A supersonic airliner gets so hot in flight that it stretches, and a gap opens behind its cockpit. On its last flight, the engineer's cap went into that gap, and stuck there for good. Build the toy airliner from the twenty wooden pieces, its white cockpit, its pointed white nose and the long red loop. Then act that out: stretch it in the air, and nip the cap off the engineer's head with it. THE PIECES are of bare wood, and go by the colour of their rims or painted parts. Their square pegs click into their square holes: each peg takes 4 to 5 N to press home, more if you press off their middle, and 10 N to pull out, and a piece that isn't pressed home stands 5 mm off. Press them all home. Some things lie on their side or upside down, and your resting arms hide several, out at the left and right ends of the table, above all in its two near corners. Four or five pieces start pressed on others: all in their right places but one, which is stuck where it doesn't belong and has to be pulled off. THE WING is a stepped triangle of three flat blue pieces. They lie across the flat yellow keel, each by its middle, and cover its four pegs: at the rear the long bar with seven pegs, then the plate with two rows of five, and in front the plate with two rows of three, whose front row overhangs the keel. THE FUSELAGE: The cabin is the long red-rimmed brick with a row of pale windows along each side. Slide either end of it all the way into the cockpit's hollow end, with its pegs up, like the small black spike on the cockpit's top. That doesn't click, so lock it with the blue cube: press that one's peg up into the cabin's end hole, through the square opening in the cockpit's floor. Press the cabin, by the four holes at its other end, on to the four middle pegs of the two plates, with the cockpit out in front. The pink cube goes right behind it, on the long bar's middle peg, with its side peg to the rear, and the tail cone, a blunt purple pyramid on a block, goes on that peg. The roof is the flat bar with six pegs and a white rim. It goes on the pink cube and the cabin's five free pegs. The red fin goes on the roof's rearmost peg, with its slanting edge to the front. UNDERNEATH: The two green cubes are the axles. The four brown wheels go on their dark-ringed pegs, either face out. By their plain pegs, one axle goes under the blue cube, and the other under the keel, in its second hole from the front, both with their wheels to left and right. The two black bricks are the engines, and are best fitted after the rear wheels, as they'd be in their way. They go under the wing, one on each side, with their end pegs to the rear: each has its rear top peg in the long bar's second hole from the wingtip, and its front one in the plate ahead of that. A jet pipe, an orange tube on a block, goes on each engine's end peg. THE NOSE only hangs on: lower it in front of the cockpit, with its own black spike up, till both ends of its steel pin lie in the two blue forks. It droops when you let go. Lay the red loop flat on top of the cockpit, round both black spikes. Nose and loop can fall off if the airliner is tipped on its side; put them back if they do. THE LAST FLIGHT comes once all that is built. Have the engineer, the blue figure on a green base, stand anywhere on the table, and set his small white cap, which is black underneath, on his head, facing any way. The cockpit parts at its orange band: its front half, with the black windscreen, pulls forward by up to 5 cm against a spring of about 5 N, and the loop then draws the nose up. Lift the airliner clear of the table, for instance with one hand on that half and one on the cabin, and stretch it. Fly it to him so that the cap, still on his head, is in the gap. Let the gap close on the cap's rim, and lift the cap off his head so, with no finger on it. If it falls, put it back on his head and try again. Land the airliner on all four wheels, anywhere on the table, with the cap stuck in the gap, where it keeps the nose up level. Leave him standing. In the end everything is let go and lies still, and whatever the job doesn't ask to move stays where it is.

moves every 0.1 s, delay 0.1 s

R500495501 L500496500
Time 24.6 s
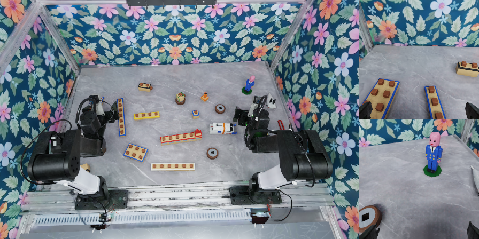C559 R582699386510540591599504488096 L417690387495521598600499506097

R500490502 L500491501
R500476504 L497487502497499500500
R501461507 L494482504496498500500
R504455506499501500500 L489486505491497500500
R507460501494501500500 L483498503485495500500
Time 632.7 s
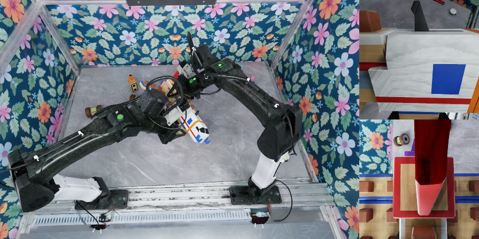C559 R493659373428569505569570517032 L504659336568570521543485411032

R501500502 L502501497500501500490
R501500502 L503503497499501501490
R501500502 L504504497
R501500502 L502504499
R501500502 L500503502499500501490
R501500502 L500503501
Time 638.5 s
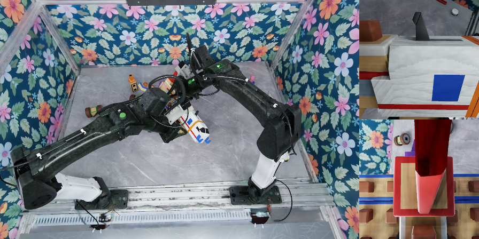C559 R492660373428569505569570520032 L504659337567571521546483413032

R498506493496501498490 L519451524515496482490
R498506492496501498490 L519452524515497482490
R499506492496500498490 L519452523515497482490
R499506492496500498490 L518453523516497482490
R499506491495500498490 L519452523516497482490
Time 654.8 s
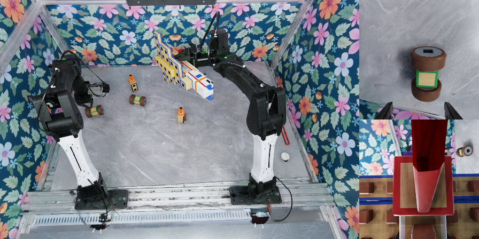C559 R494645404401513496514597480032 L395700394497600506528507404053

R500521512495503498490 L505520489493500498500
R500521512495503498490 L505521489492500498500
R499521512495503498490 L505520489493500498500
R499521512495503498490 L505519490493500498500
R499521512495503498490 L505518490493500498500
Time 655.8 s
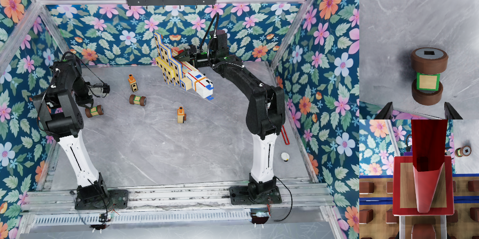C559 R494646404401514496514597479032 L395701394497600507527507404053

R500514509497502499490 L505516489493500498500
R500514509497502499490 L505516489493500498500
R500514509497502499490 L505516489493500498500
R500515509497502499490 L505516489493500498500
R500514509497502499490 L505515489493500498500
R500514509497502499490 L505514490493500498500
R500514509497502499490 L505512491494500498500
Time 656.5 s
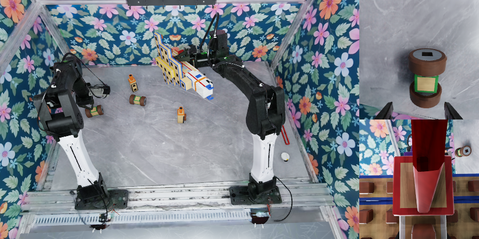C559 R494646405401513496514597478032 L395702394498600505527506404053

R500514509497502499490 L505511491494500498500
R500514509497502499490 L504510492494500498500
R500513508497502499490 L504510492494500498500
R500507506 L504510491494500498500
R500501503 L504509492495500499500
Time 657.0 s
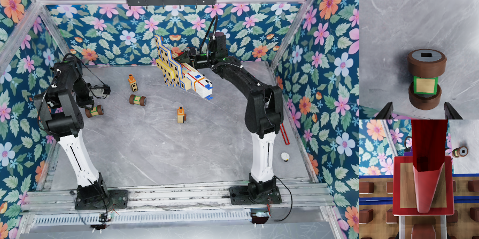C559 R494650406401514496515596475032 L395703394498600505528505404053

R499497502 L504508492495500499500
R499497502 L504508492495500499500
R499497502 L504508492495500499500
R499497502 L504508492495500499500
R499497502 L504508492495500499500
R499497501 L504508492495500499500
R499497501 L503507493496500499500
R500497500 L502505494497500499500
R500498500 L501501497
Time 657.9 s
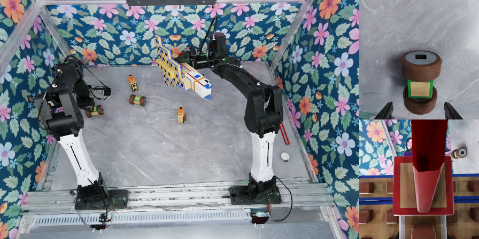C559 R494651407401514497515596474032 L395705392499600501528502404053

R499498500
R499498500
R500498500
R499497499
R499498500 L501508503500501499500
R499498500 L501515506499502498500
R500498500 L501518507499503497500
R499497499 L501517507501503498500
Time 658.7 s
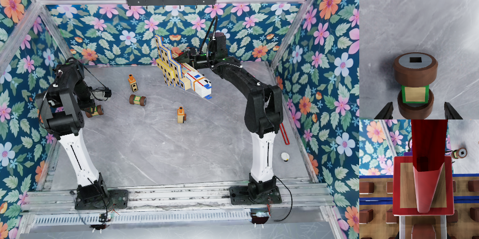C559 R494651407401514497515596474032 L396708391500600497527498404053

R499497500 L502510507503502498500
R500498500 L502506507504502499500
R500498500 L503506505503501499500
R499498499 L501503505503500500500
R499498500 L499501505504499500500
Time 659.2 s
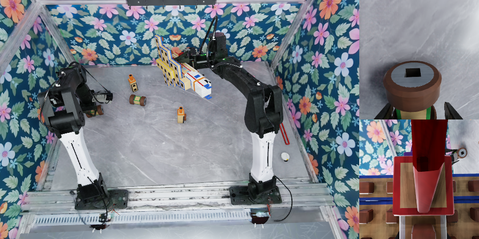C559 R494650407401514497515596474032 L396713391501600496526496404053

R499498499 L499502505504499500500
R500498500 L500503505503500500500
R500498500 L500502506503500500500
R499498499 L500501506503500500500
R499498499 L500502505
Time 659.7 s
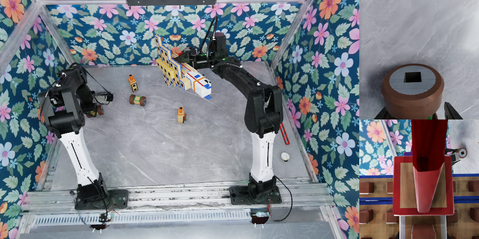C559 R494650407401514497515596475032 L396715391500600497526497403053

R499498499 L500502504
R500498500 L500502503
R500498500 L500502503
R500498500 L501502503
R499498499 L501501504
R499498499 L501501503
R500498500 L500501503
R500498500 L500501503
R500498500 L500501503
R500498499 L501501503
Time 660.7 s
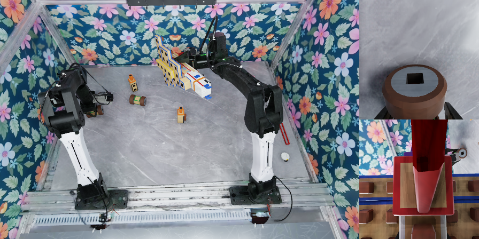C559 R494650407401515497515596475032 L395715391500600498526498403053

R500498499 L501501503
R500498499 L501500502
R500498499 L500500502
R500498499
R500498499
R500498499
R500498499 L501500502
R500498500
R500498500
R500498500 L501500501501500500460
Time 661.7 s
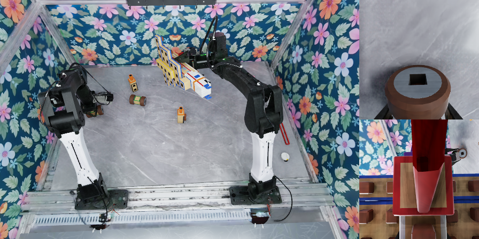C559 R494650407401515497515596475032 L395716392500600499526499403053

R500498499 L501500501501500500460
R500498500 L501500500501500500466
L500500500500499500469
L500500500500499500469
R500498500 L500500500501499500469
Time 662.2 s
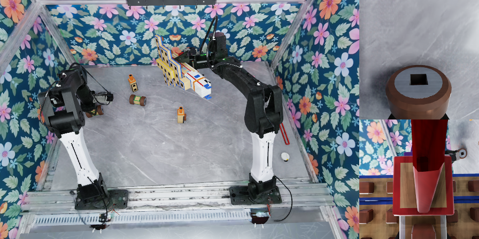C559 R494650407401515497515596475032 L395716392500600499526499403032

R500498500
R500498500
R500498500
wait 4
L499486505504500500490
L498473510507500501490
L499463510507499501490
L500453509507498501490
L508441508509497500490
L516433505510496498490
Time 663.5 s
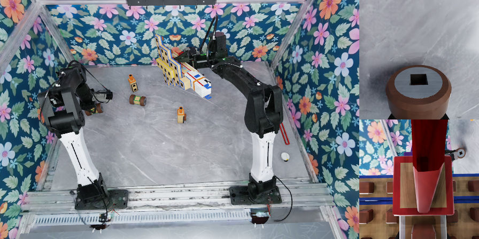C559 R494650407401514497515596475032 L395712394499600501527501404032

L526433502514494496490
L534437503518492495490
L541443499521489493490
L544448499523487491490
L544450500525486488490
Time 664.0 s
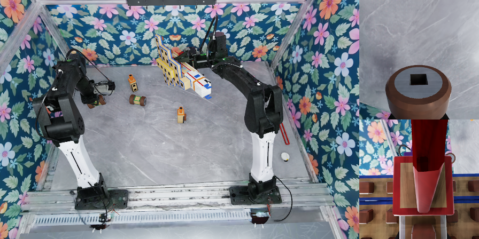C559 R494650407401514497515596475032 L406695392503599515534513407032

L543449502526486487490
L543449500527486484490
L543450499527487483490
L541452496525488481490
L539454495524490481490
